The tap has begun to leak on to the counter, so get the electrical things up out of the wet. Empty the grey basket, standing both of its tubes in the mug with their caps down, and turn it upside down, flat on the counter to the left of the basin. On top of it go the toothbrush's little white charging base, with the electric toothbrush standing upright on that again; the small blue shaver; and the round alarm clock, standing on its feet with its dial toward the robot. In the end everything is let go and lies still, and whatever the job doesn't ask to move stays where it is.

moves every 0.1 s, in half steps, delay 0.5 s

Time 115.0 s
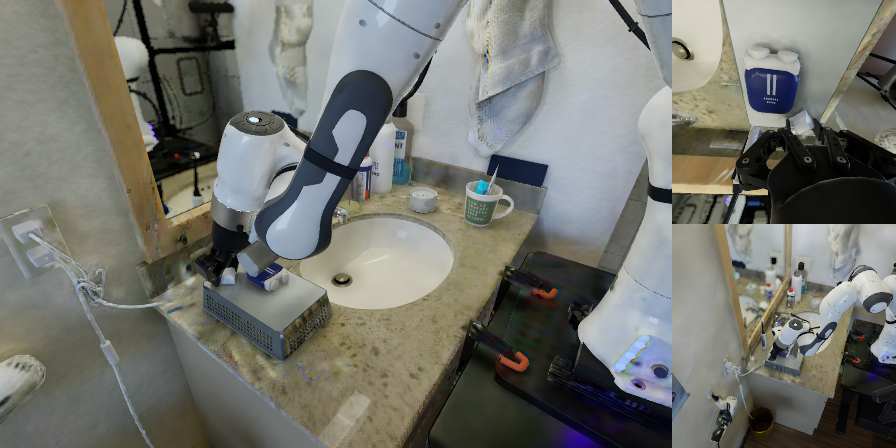C531 R446610389465591522448500415044e551480350

hold
R501500502500500500517
R500500500500500500517
R500500500500500500517
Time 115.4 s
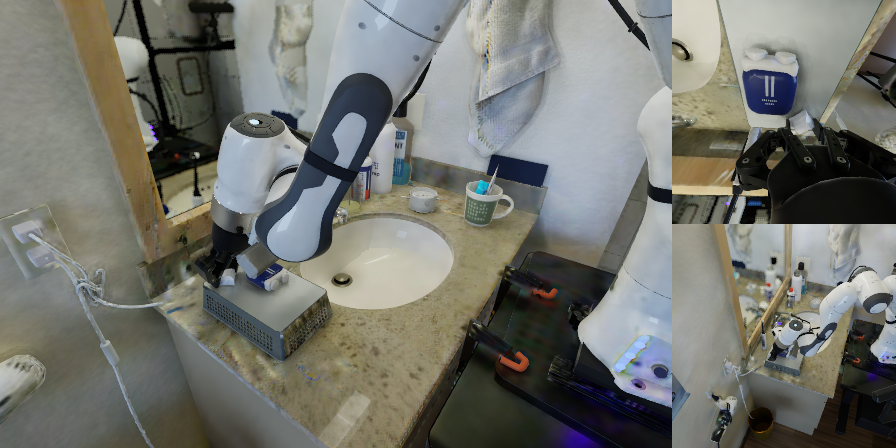C531 R446611389465591522447500415044e551480350

R500500500500500500511
hold
hold
hold
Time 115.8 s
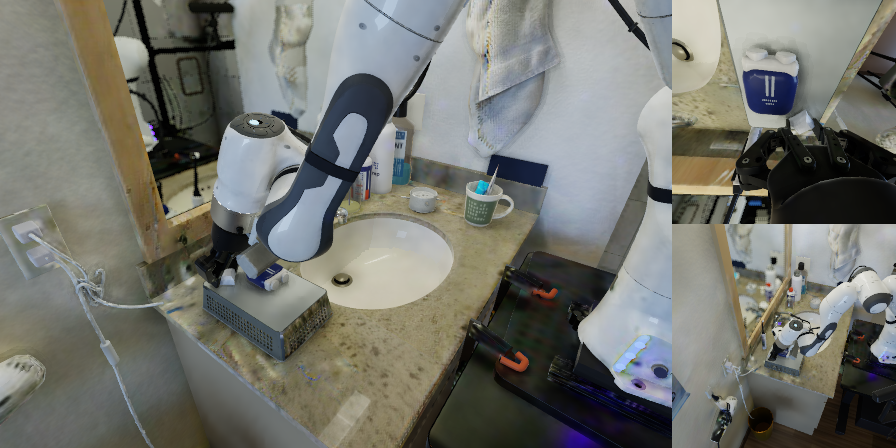C531 R446610389465591522447500415047e551480350

hold
hold
hold
hold
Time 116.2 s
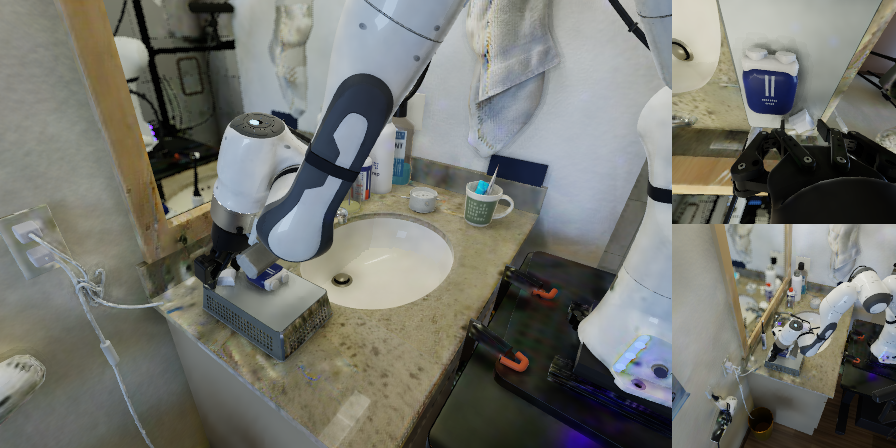C531 R446610389465591522447500415061e552479350

hold
R504466499
R506432498
R513416520504502507500
R523412540508502512500
R536436562510504515500
R541462574510506520500
R539484575510506520500
R531494551509504513500
R522498541508502512500
R512498533508502512500
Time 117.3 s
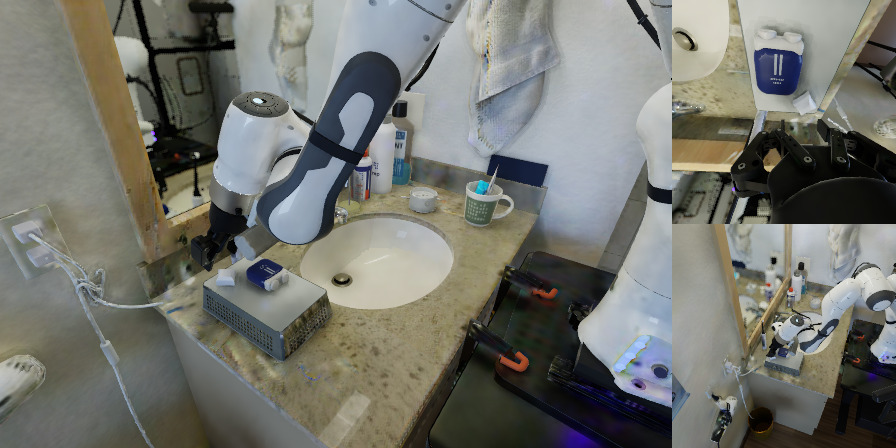C531 R445599395459587526446500416061e554476350

R506498532506502513500
R506500532507502510500
R504500528505502508500
R502500525504502507500
